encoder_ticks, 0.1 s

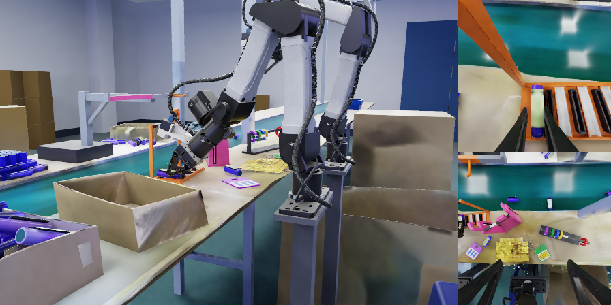R joints -13 77 97 -84 -6 -12, 272 -264 303, 45 1 -89, 1 -100 -1, 93. L joints -16 93 31 16 -17 -16, 364 166 29, 72 9 -68, 12 -99 -1, 26. Camera -165 1025 258, 39 -90 -18, -92 -39 0
1901,2919,3155,1088,1975,1915,93,1861,3103,2400,2231,1852,1865,26

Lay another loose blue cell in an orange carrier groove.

1901,2919,3155,1088,1975,1915,93,1860,3088,2402,2201,1852,1863,26
